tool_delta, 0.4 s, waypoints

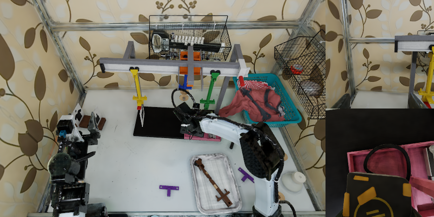R 129 810 516, 12 87 48, 97 0 -24, 66. L -277 502 372, -8 -20 98, 100 2 8, 68. Camera 881, -2 78 62, 100 2 0

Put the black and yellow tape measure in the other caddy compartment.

R496507506499500499459 L500500500500500500499
